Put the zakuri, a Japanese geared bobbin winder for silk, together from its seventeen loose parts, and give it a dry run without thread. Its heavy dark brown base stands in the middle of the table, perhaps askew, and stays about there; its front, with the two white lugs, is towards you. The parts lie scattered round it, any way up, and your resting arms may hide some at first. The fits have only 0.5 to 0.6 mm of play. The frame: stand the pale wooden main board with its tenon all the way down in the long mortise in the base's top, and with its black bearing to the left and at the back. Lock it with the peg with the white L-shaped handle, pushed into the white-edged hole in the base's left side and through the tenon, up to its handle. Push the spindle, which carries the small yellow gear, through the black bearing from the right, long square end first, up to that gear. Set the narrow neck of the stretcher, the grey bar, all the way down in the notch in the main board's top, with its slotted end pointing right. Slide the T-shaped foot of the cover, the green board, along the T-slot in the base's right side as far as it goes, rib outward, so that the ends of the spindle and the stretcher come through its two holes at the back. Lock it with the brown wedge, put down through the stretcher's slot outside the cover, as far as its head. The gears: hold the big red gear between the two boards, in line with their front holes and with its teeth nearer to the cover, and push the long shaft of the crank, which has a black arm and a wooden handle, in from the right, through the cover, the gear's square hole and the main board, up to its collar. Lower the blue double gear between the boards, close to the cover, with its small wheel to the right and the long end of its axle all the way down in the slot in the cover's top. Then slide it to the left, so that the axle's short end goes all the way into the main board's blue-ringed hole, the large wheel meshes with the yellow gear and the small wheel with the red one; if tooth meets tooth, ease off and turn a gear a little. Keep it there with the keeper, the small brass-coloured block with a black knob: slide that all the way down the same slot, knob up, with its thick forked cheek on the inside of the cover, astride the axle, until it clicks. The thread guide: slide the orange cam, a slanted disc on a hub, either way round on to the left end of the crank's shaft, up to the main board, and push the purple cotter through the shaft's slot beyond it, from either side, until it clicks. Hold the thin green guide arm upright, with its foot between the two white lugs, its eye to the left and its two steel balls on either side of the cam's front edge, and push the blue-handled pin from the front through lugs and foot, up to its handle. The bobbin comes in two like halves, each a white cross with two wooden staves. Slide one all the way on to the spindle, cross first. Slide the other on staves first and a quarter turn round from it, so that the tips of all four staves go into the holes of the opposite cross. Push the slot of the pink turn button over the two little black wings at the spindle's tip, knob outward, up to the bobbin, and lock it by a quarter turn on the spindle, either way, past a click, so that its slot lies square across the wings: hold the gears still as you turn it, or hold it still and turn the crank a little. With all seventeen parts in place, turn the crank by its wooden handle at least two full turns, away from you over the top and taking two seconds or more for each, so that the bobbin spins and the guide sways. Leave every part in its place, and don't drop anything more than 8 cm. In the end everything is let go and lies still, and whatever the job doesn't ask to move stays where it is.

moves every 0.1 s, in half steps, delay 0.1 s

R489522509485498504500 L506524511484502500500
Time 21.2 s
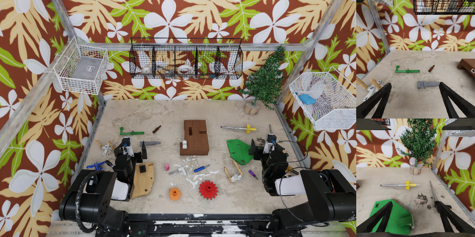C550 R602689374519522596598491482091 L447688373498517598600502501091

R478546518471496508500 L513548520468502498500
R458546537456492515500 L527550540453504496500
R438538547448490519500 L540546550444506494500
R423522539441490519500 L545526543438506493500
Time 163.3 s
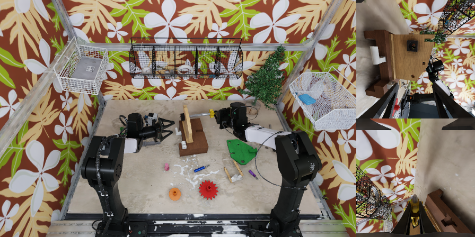C550 R548683416460546579509588453014 L496679388593513535513401504063

R467496494
R467496494501496504490
R464496493501496504490
R464496493501496504490
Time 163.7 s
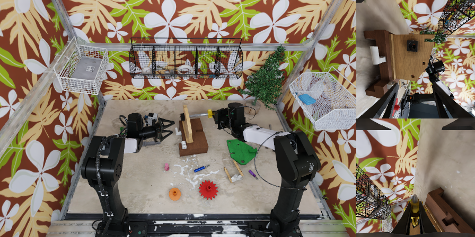C550 R546683415461546579509588453014 L496679388593513535513401504063

R462496494501494504490
R462496494501494504490
R459496494499494506490
R459498494499494506490
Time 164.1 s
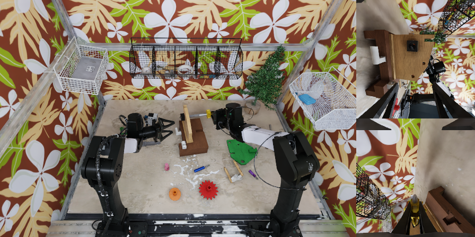C550 R544683414462546580509588453014 L496679388593513535513401504063

R458498495499494506490
R455498495501492507490
R455498495501492507490
R452500495501492507490
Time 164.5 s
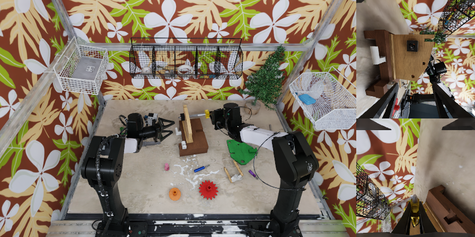C550 R542682414463547580509588453014 L496679388593513535513401504063

R449500495501492507490
R449500495501492507490
R449500495499492508490
R449502495499492508490
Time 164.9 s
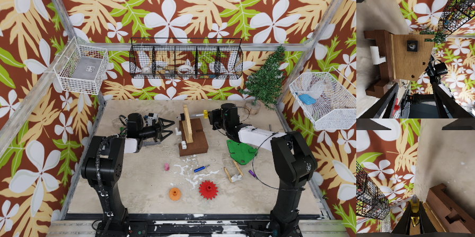C550 R540682414463547580509588453014 L496679388593513535513401504063

R449502495499490508490
R449502495501490507490
R449502495501490507490
R448502493501490507490
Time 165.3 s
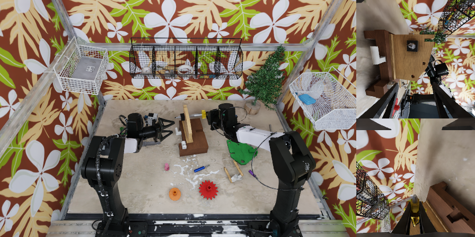C550 R538682413463547580509588453014 L496679388593513535513401504063

R448502493501490507490
R448500493499492508490
R448502493499492508490
R448500493500492510490
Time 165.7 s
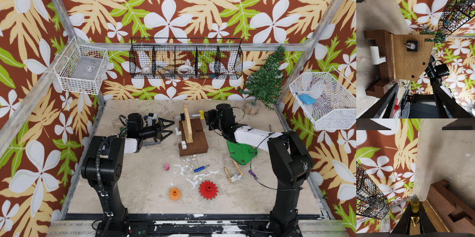C550 R535682413463547580510588453014 L496679388593513535513401504063

R448500493502490509490
R448500493502490509490
R447498494502490509490
R444498494502490509490
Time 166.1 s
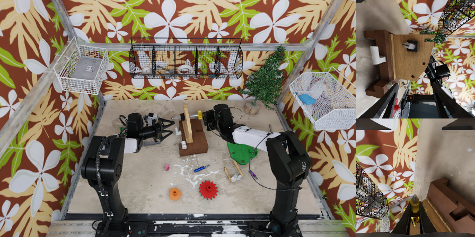C550 R533682412463547580509588453014 L496679388593513535513401504063

R447498494502490509490
R447498494501492507490
R447498494501492507490
R448498493501492507490
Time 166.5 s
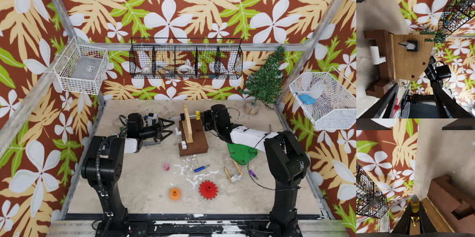C550 R530682412463547580509588453014 L496679388593513535513401504063

R450498492502492509490
R447498491502492509490
R444498491502490509490
R440498492502490509490
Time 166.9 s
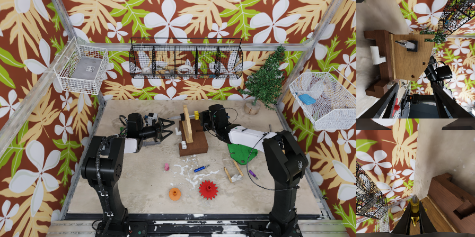C550 R528683412464547580509587452014 L496679388593513535513401504063

R441496491502490509490
R444496491502490509490
R447496491502490509490
R444496491502490509490
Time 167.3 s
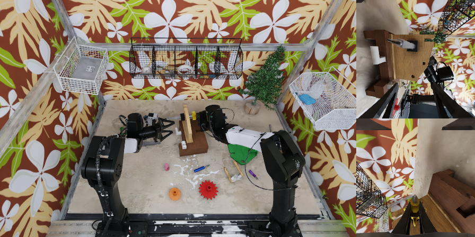C550 R525683412463547580509587452014 L496679388593513535513401504063

R443494490502490509490
R450494492502490509490
R455496492502492506490
R459496494502492506490
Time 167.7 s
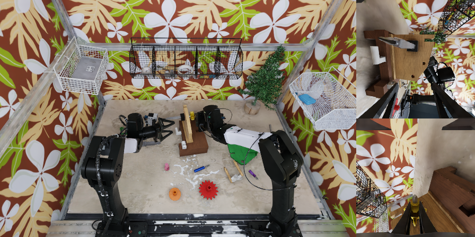C550 R523683411463547580509587452014 L496679388593513535513401504063

R459496494503492507490
R466496496503492507490
R470498498502494506490
R470498498502494506490
R470498498502494506490
R470498498502494506490
R470498498502494506490
R472498497502494506490
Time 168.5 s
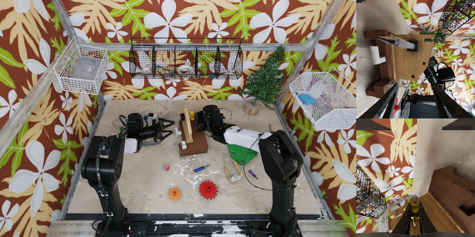C550 R522683411463548580509587452014 L496679388593513535513401504063

R475498497502496506490
R480496498502496506490
R493496501
hold
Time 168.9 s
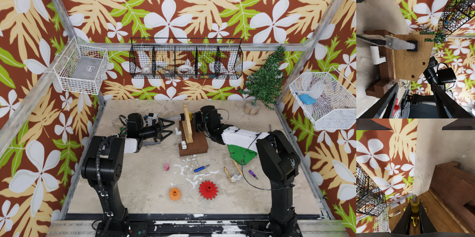C550 R519683411461547580509588453014 L496679388593513535513401504063

R498496501
hold
R498496501
R498496501
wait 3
R500496500
